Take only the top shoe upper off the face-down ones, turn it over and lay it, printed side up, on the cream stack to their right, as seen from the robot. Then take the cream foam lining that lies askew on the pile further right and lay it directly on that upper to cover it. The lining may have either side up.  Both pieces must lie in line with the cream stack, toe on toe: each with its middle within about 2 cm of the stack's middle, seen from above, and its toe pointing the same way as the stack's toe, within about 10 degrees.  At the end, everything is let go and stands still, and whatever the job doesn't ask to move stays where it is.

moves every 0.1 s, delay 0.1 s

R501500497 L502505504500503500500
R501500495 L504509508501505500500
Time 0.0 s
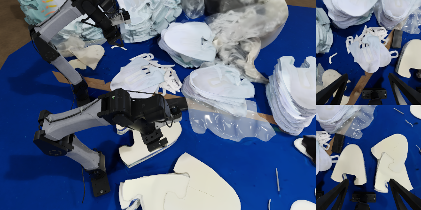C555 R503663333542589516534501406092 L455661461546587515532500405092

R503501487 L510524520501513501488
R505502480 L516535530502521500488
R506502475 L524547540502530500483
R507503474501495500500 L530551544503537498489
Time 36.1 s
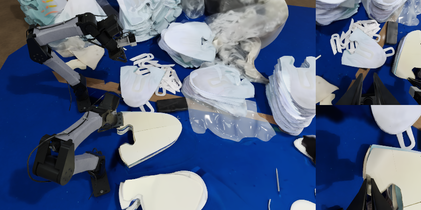C555 R450723379510592538599485509009 L461678445546588511525500403025

R503499505504502497491
R503497504504502497491
R504496503503501497491
R504497501
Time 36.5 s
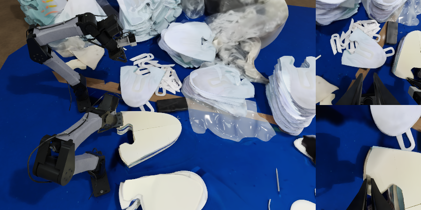C555 R450723380511591541599485508009 L461678445546588511525500403025

R503498500
R503499499
R502500499
hold
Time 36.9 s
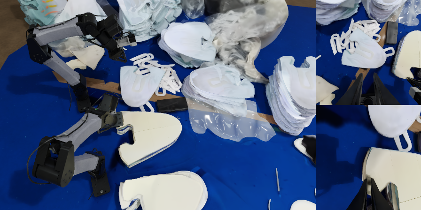C555 R451723380512590542598483507009 L461678445546588511525500403025

hold
hold
hold
R496505499
R492510498
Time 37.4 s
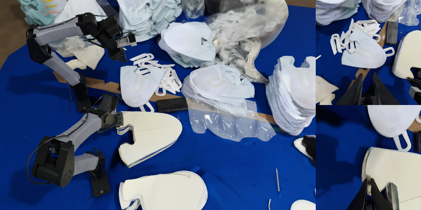C555 R451723380513590542598483507009 L461678445546588511525500403025

R492510498
R495505499
R498501500500502501517
R499500499500502501517
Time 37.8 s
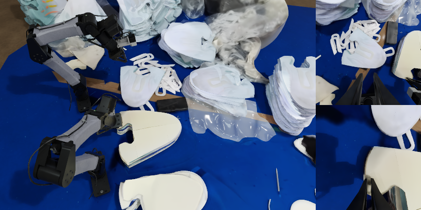C555 R449725380513590542598482508010 L461678445546588511525500403025

R498493498499501501514
R498485497
R496463491499501502510
R495441487500501502510
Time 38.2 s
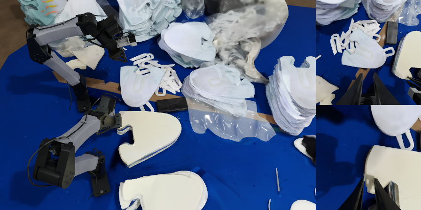C555 R449724379513590542598482508027 L461678445546588511525500403025

R494427482500501501524
R491428472497501502519
R490452468492501503516
R490471470490501504507
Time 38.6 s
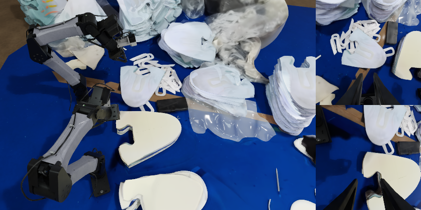C555 R449699378515586549598479506054 L461678445546588511525500403025

R492491476490501504500
R494498483492500503500
R496498489495500502500
R497496494497500502500
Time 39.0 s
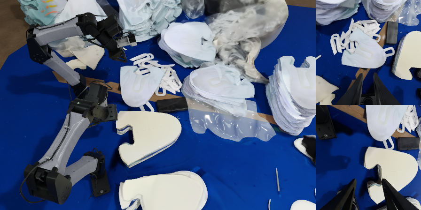C555 R447696373514589544598481507059 L461678445546588511525500403025

R498495496
R498494497
R498495498
R498497499
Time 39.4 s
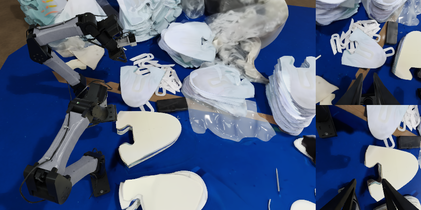C555 R447695371513590542598482507059 L461678445546588511525500403025

hold
hold
hold
hold
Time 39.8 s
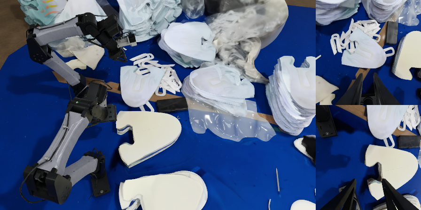C555 R447694371513590542598482507059 L461678445546588511525500403025

hold
hold
hold
hold
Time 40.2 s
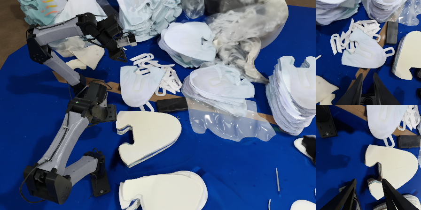C555 R447694371513590542598482507059 L461678445546588511525500403025

hold
hold
hold
hold
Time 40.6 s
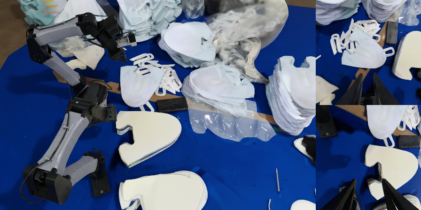C555 R447694371513590542598482507059 L461678445546588511525500403025

hold
hold
hold
